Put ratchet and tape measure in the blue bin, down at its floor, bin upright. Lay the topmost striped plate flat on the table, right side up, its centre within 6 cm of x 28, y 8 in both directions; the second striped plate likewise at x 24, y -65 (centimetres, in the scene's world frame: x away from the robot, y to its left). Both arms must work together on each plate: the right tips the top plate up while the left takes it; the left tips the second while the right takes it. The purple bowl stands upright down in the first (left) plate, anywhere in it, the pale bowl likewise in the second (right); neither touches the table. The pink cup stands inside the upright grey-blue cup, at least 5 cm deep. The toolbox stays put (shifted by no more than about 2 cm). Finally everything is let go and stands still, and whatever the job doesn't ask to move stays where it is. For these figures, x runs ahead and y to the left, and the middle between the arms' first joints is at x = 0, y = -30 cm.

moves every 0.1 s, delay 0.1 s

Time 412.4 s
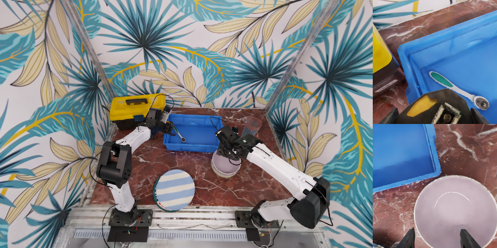C552 R552680344503591541596509472049 L477692400535568564588500453074

R487519465489500501500 L543485506506515497490
R488521466488500501492 L544486504506515497490
R487523464487500500492 L544486504506515497490
R482526460486499501500 L549486507506517496490
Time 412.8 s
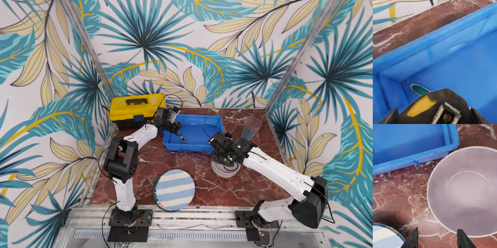C552 R544682336497593536596513475042 L488694402541569560582500443074

R489524466487500499500 L542485504506515496490
R489524466487500499492 L543486502506515496490
R487523466488500500492 L544487501506515496490
R481524461487499500500 L551487504506517495490
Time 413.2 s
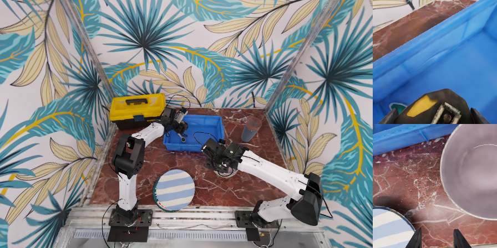C552 R536685328493595529596514477034 L500697403548568555575500434074

R488521468489500500500 L543486501506515495490
R487521470489501500493 L540493500505515495490
R485521469489500501493 L538498500505514495490
R481523465488499501500 L541503503506515495490
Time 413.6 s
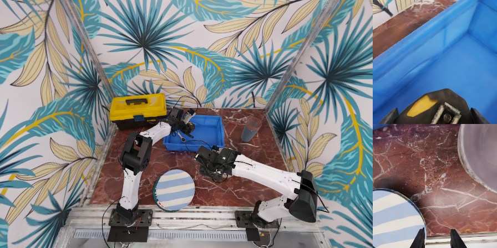C552 R528689320489597522596516479027 L511701404554568549568499426074

R481522465488499501495 L536509501506513495490
R485520469489500500495 L529507501507511494490
R489518473490500500500 L522501503508509493490
R495515480492501499500 L517491506509507493490
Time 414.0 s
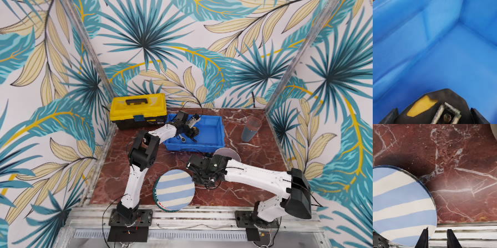C552 R519693312485598514596518481021 L518712403557570543562497421074

R497513483493501499500 L515490504509506493490
R499512485493500498500 L513491503508506494490
R500512485493500498500 L512493501507506494490
R501511486494500498500 L512496499506506494490
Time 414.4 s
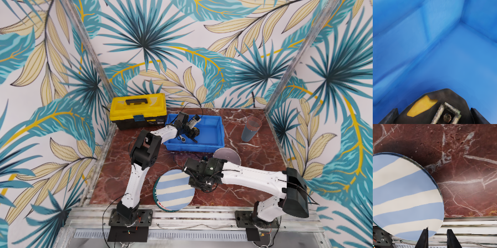C552 R516695308483598510596519480021 L519715404558568544561499421074

R501510487495500498500 L511496498506506495490
R503509489495500498500 L511492499506505495490
R504510490495500497495 L511493499505505495490
R504510490495500497495 L510496498505505495490
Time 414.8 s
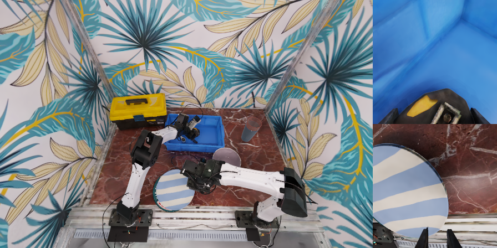C552 R514695306481598508596520480020 L519717405559567544561499420074

R504510489495499497500 L510498497504505496490
R505508490496499497500 L509498496504505496490
R506507492496500497500 L508498496503505496490
R507507493496500497500 L508498495503505497490
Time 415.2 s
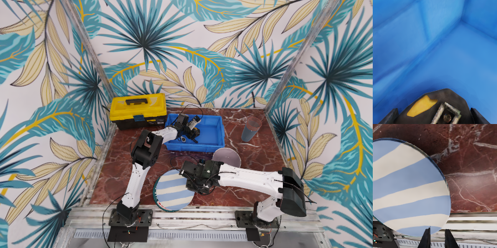C552 R512696305481598507596520480017 L520717405560566545560500420074

R508507494497500497500 L508498495502505497490
R508507494497500496500 L507498495502505497518
R508507494497500496500 L508498495502505497518
R508507495497500496500 L507498495502504497517
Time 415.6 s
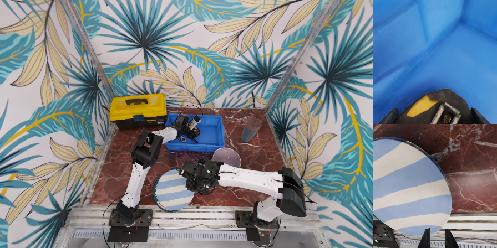C552 R512696305480598507596521480017 L520717405561565545559500420082

R509507495497500496500 L505497496501503498500
R508506496498500497500 L503496498
R507505497499500497500 L502495500
R504502499 L500496500
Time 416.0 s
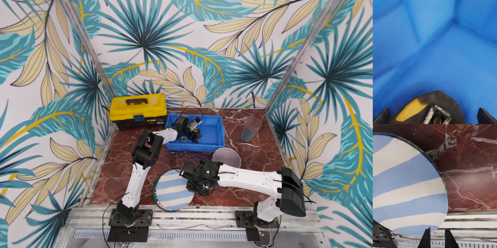C552 R513698303482598504596518480017 L522718404564563544557500418091

L500496500
L500496500
L500496500
L500496500
